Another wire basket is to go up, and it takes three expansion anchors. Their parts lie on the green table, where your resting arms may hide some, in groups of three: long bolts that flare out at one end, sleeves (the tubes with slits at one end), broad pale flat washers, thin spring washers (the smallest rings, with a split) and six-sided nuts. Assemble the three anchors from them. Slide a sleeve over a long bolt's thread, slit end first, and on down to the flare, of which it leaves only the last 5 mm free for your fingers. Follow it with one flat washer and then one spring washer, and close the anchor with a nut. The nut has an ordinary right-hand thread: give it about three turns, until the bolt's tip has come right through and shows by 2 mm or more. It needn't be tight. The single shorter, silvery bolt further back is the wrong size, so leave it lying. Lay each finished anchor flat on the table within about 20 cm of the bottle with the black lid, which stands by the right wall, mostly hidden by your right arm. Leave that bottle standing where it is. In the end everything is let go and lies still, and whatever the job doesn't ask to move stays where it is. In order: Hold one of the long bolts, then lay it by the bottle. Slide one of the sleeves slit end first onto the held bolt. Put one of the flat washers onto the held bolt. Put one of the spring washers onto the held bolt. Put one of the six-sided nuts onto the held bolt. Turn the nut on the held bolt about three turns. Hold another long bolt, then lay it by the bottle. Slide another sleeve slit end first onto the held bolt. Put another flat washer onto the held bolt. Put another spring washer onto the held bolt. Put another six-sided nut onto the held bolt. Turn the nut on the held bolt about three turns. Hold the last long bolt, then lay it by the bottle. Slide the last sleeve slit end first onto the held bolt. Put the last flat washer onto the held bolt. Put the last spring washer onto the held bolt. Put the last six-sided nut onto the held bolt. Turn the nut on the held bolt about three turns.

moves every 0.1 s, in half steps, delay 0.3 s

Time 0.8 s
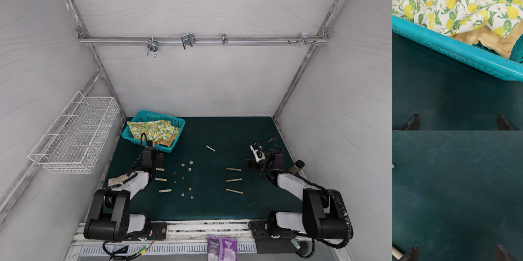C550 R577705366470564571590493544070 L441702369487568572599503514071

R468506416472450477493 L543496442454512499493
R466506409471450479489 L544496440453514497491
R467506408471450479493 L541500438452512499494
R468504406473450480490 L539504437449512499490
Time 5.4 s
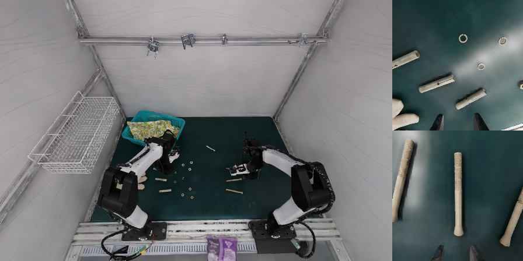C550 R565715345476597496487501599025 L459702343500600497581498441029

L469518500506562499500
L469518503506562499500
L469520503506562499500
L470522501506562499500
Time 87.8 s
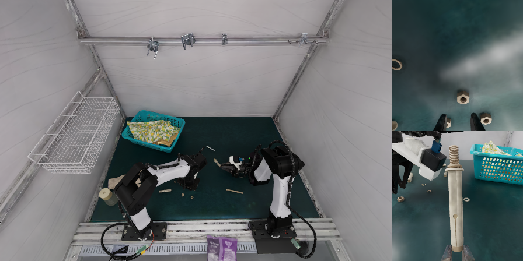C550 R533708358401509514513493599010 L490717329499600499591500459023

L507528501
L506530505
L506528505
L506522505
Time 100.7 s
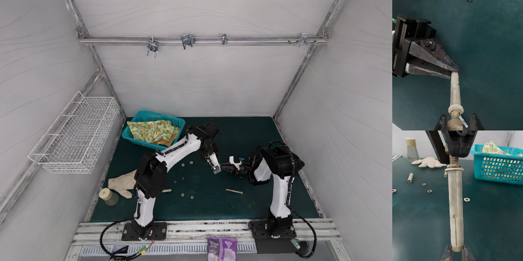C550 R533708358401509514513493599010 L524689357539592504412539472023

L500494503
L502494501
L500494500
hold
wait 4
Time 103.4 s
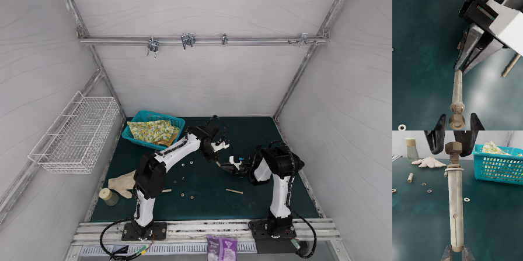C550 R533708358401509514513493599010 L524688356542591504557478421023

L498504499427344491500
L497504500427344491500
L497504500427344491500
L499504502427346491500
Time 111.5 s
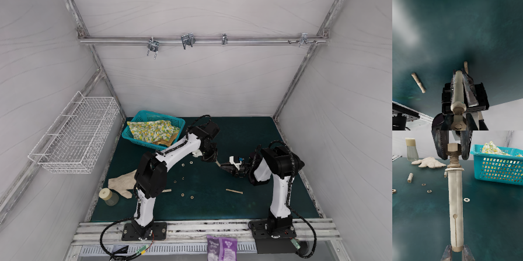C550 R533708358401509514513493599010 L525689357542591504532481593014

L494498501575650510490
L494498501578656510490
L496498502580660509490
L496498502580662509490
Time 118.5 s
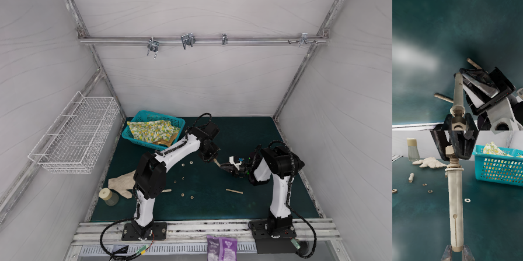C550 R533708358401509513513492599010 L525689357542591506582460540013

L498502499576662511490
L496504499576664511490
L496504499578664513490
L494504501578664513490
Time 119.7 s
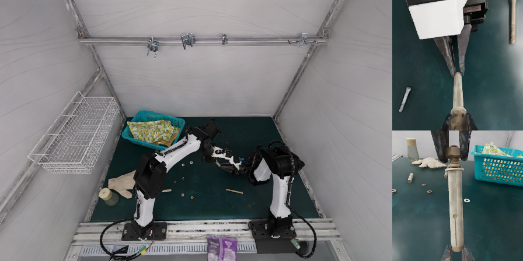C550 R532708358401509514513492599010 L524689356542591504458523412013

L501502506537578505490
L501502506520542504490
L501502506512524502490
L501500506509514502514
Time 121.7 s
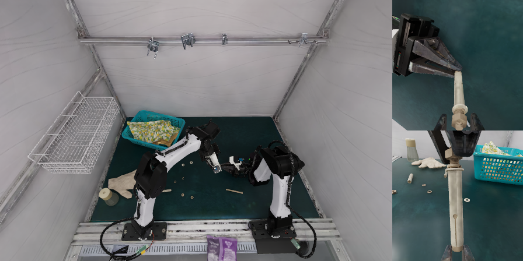C550 R533708358401509514514493599010 L524689357540591505412540473023

L486470499
L478454498
L475442495
L468450494493486499500
L461460494487472500500
R527494496492510491491 L457464493483460499500
R555488491484522484491 L458464491481454498500
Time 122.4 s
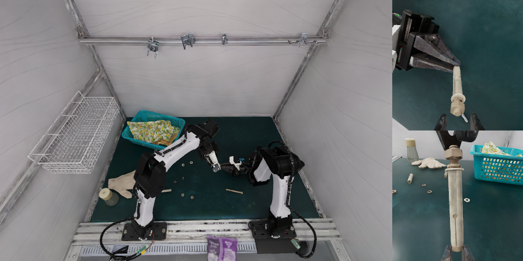C550 R533708358401509514514493599010 L522686358539592504413538470023

R577478486478532477491 L458466488480450499500
R584476486478536474491 L457472486477448499500
R583492481469534472491 L456480484476446501500
R585512472462534471491 L453484485476444501500
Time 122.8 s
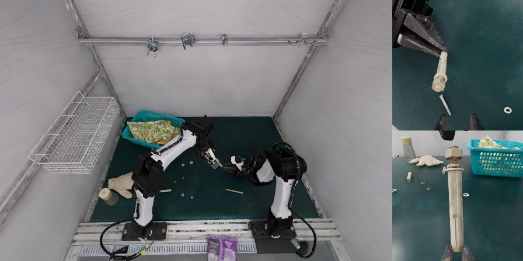C550 R539706357404514522522498598010 L516684359537593504420534450023

R586522465456534471491 L453486485477444502500
R584522461455534473491 L453484485480444502500
R582520461458534473491 L455484486480444502500
R582512464460532472491 L453486487480444502500
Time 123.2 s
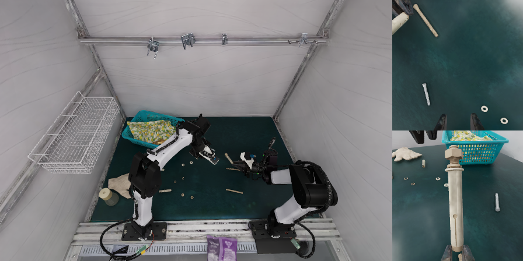C550 R553700357413529539541502591010 L510685359535594502436525427023

R582510467462532474491 L452486489480444502500
R583512465462532474491 L452490489482444503500
R582516464465532473491 L453490487482444503500
R580516463465532473491 L456490487482444503500
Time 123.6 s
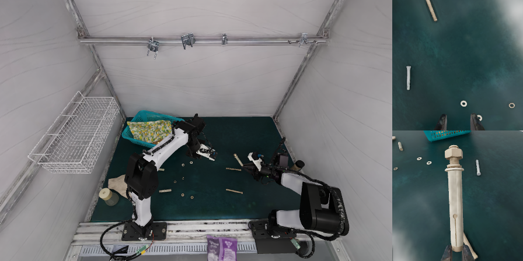C550 R567702354427547549560511579010 L505685359533594502458517411023

R581516465468530473491 L456488487483444504500
R581516468468530473491 L455488489483444504500
R582518470469532472491 L453490487483444504500
R582520470469532472491 L453490487483444504500
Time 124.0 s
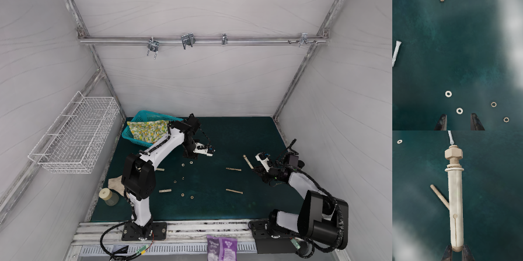C550 R580704350443565551575515564010 L499686359531595502483507402023

R585520469470532473491 L453492487483444504500
R588520472472534471491 L453490487486442504500
R589522475470536473491 L455492486486442504500
R587524473469536474491 L455490486486442504500
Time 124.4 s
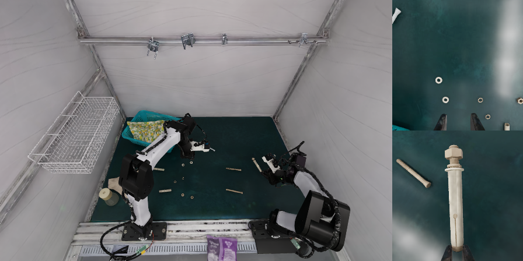C550 R593708346462579549587513548010 L493686359529596501510498401023

R586526475471534476491 L456490487488446505500
R578522478475530477491 L458490488488450505500
R562516481481524482491 L465490486491458505500
R547516490490516487491 L469490487492462504500
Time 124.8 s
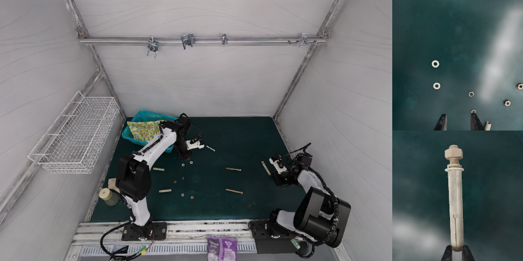C550 R606713343481589541595506530010 L488687359526596501537491408023

R539516496496508492491 L470490486493466505500
R531516500499504494491 L473490485495470503500
R523514498 L475490487495474503500
R516510500 L479488485497480503500
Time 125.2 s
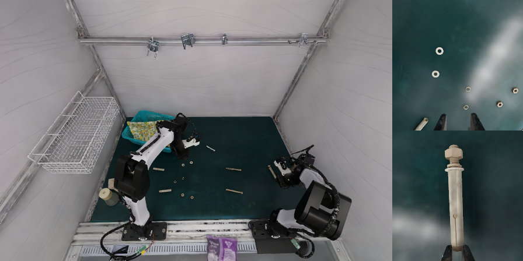C550 R614717340491593534598503519010 L483688359524597501556487418023

R510510498 L477488487497478503500
R504512495 L473490485496476505500
R499514492 L472490487495472503500
R496514492 L470490486495472503500
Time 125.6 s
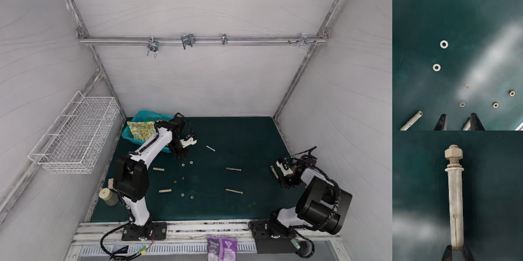C550 R617719341492593535598501518010 L482688359524597501563485424023

R496510492 L476490485497480503500
R498506493 L484488484499488504500
R496504492 L489486485500494503500
R498504490 L490486487
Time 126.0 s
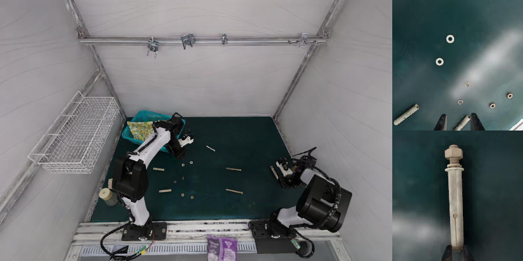C550 R617721341493593535598501518010 L479689359523597501572484433023

R496504489 L490486487
R496502492 L490486487
R498502493 L492488488
R498500496 L495494491
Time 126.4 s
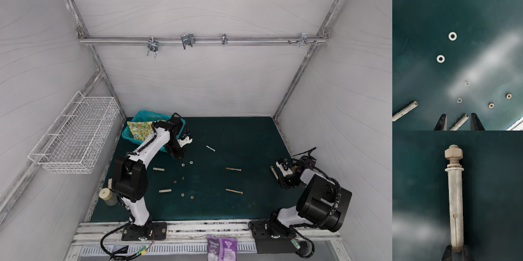C550 R617721341493593535598501519010 L478688359522597501574484435023

R498500496 L497500495
L498504499
hold
hold
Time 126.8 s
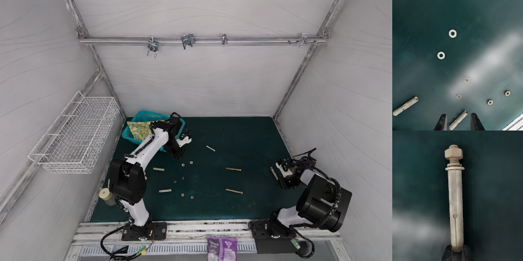C550 R617721340492593535598501519010 L478686357522598502574485435023

hold
hold
hold
hold
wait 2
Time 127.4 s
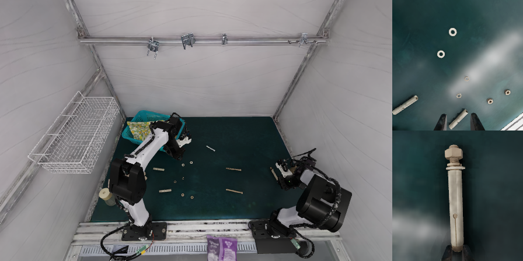C550 R617721340492593535598501519010 L477687357521598502574485435023

hold
R502498501500500500514
R502498501500500500513
R502498501500500500511
R502498501
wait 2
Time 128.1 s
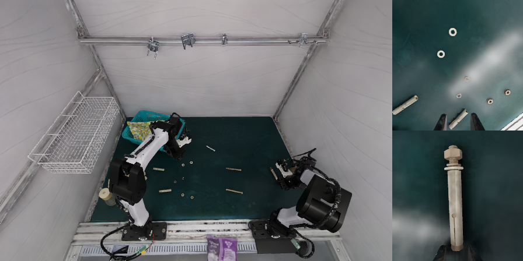C550 R616721340492593535598501519022 L477687357521598502574485435023

R501482496 L489504501496484502505
R503464490 L477506502493468502505
R506448484 L469510500489454504500
R507442485 L464514499488448505500
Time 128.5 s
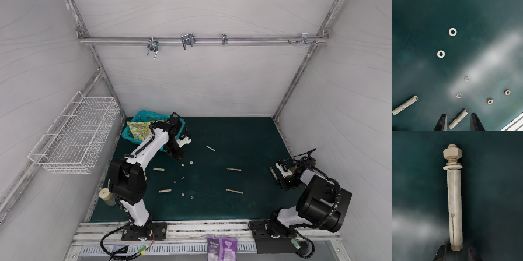C550 R616721339492594534598501519022 L477687358521598502576484437026

R473458483498482499500 L466514498488446505500
R438476480496464502500 L467512496488444505500
R414488475494450501500 L467514496491442505500
R402496474492444501500 L467514496491442505500
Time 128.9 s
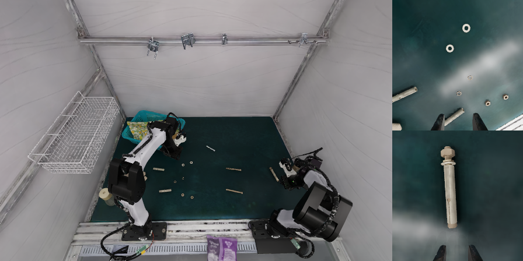C550 R617712337494593536598498521022 L472688358519598501589483458027

R399502471490444502500 L468514497492442506500
R402504468489444501500 L470508501493442505500
R405508468489446501500 L470510501495442506500
R407510465490446500500 L472512500495442506500
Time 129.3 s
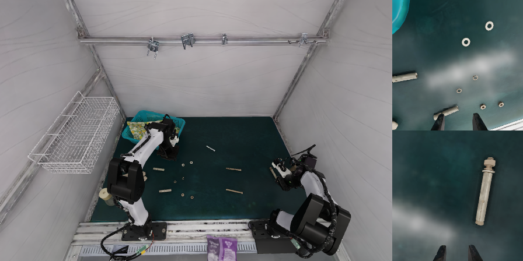C550 R606710335488594533590496544022 L467691358516599499597484482027

R410514464488446498500 L470516499495440506500
R413516464490448497500 L472514500495440506500
R416518467488448495500 L472516500496440507500
R420522468489450494500 L473516501496442507500
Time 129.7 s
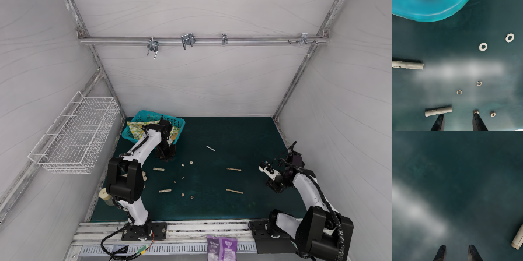C550 R591709332479594526573497568022 L463694358514599499598486510027

R422524469489452494500 L474520500496442507500
R425526469491452492500 L476520501496440507500
R426528473491454492500 L474524500496440507500
R425528477494454492500 L476526501496440507500
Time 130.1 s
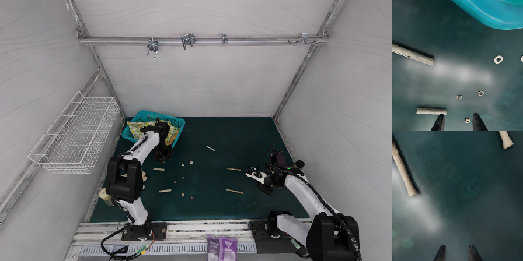C550 R576710329474595516548498587022 L460698358512599499592489538027

R452522486495472493500 L474530500496440507500
R477512496498488496500 L476532501496440507500
R498504506 L476534501496440507500
R501504506 L476536501495440509500
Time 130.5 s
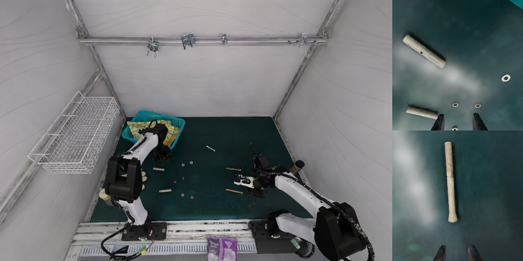C550 R564714324474596505522501598022 L456702358509600500576493565027

R499504504 L476538501495440509500
R499504504 L476540498495440509500
R500504503 L477536496495442509500
L478532498497448510500
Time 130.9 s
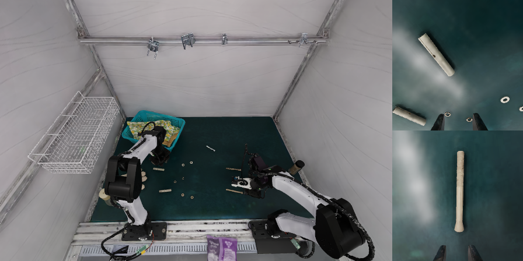C550 R564714324474597505522501598022 L454706359507600501557495582027

L481528498498456509500
L485522496496470507500
L484520494496472507500
L484520494495472506500
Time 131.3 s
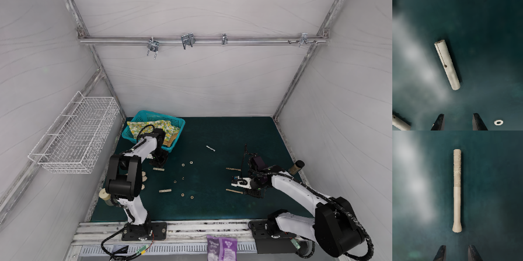C550 R564714324475597505523501597022 L451710359504600501535497594027

L484524492495470506500
L485526490495470506500
L488520490495478506500
L489514491496486505500
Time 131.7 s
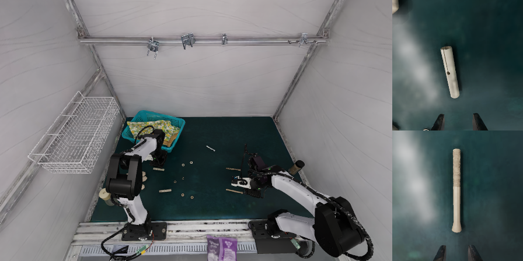C550 R564714325475597505523501597022 L450712360502600502521498598027

L491510492496492505500
L490510490496494505500
L493508489496496505500
L493508486493498505500
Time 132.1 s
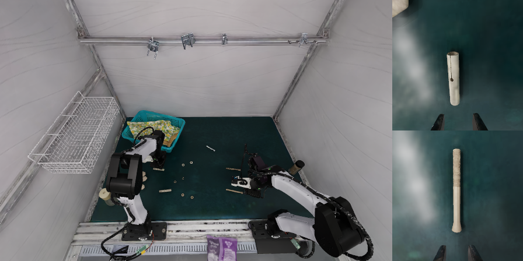C550 R564714325475597505523501597022 L449713360502600502515497599027

L495506491495498503500
L496504492
L498502493
L499502492
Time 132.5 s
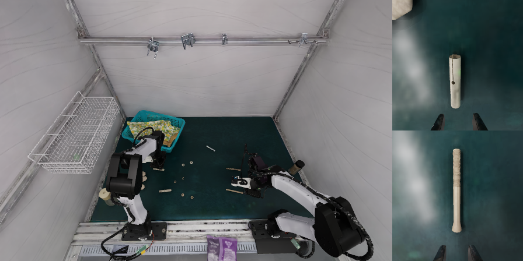C550 R564714325475597505523501597022 L448714360501600502513498599027

L499500494
L499500494
hold
hold
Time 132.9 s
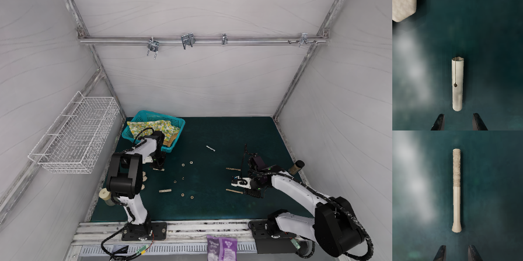C550 R564714325475597505523501597022 L448714359500600500513500599027

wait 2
R499510502 L502512501
R497520500 L502520501
R497526500 L503526503
R498528496 L505524509
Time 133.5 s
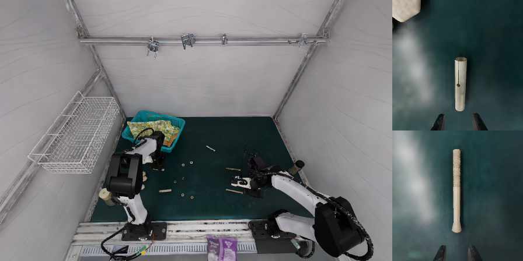C550 R564715325475597505523501597022 L448715358500600499513501599027

R502530491 L504520514506500499500
R503526490 L506514515507500501500
R504526493 L506514515506500499500
R504528493 L504516514506500499500
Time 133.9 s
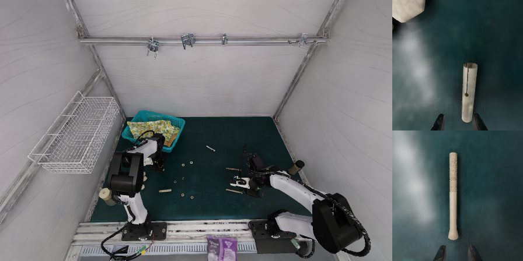C550 R563717326475597506522500598022 L448718357500600497513503599027

R505526491 L504516514
R503522490 L504510511
R505516491 L505504512506502499500
R503514490 L505502512506500499500
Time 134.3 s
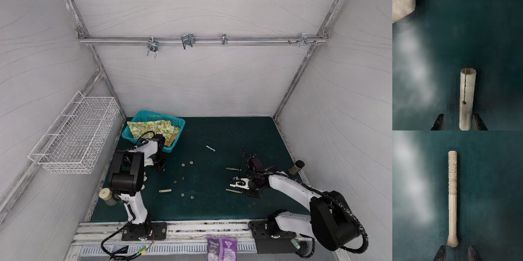C550 R563719326475597506522500598022 L448721357499600497513503599027

R505512488 L504500511
R506514487 L504500511
R506514487 L504500508
R505510488 L503500505
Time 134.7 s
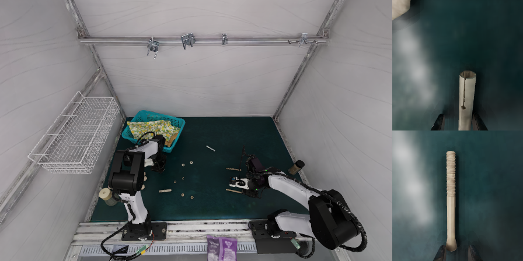C550 R563720326475596507522499598022 L448721358500600498512502599027

R504506493
R501502498
hold
R502500501500500500478 L501500498500502500473
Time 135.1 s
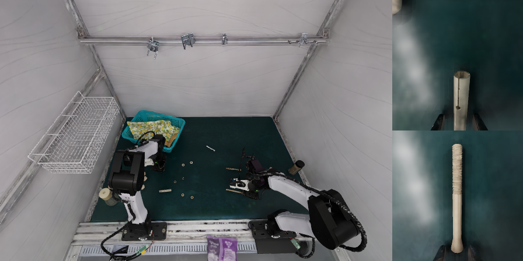C550 R563721325475597505523501597022 L448721359500600500512500599027

R500500500500500500478 L501500498500502500473
R500500500500500500491 L501500498500502500490
R500500500500500500491 L501500498500502500490
R500500500500500500491 L501500498500502500490
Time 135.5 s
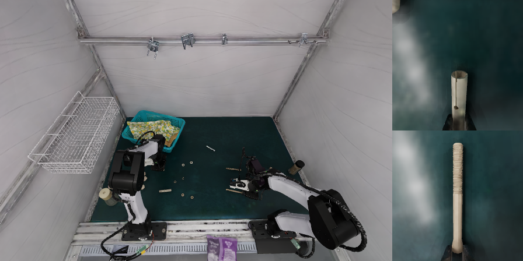C550 R563721324475597505523501597010 L448721359500600500512500599011

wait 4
R496474505502498501491 L508476494500508500490
R494448508504496501491 L515450489500516497490
R486440514515490504491 L524446481501532496490
R481442523525486508491 L527444483502542494490
R478456521528482507491 L533452486505550491490
R478466523528478507491 L537464481502554491490
R474468528532476508491 L539468478502556491490
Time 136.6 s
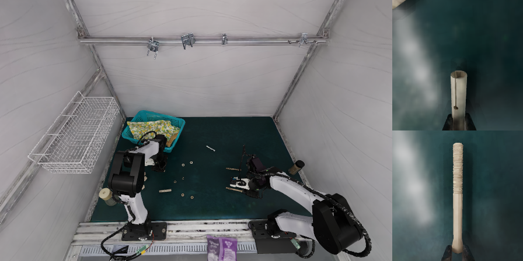C550 R561715326473596511520495598010 L451717356500600499527501596011

R472468534534476510491 L539470475502556491490
R469468534535476511491 L539470472503556490490
R466468534537476512491 L536472472503554490490
R466468534537476512491 L537472474502554488490
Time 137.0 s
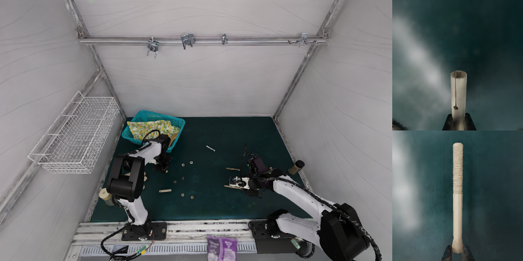C550 R559712328469593519512484598010 L456715353501600499549500587011

R463464535538474513491 L537472474502556488490
R461462538538474513491 L539472475502556488490
R458462538540474515491 L539472472503556490490
R458462538540474515491 L539472472503556490490
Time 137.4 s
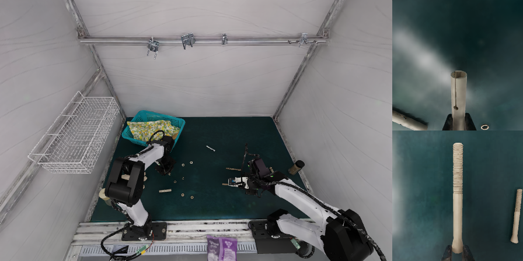C550 R556709332463589528503471596010 L462713349504600498571498571011

R458460538541474516491 L539472472503556490490
R456458541542474519491 L537472474500556490490
R453458541542472519491 L537474474500554490490
R453458541543472517491 L536472475502554488490
